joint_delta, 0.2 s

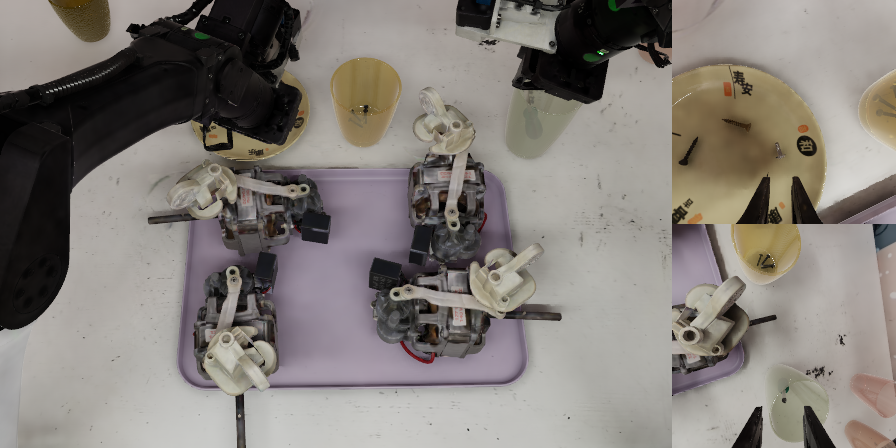R joints 10 108 101 -59 -12 -67, 440 -198 185, 34 26 -90, 93 -24 28, 26. L joints -25 128 97 -32 1 -2, 481 73 40, 39 -20 -90, -41 -91 3, 14. Camera -2 1 728, 44 -1 -90, -1 -100 0

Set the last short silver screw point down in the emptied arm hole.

R500500500500500500501 L477518518524410352499
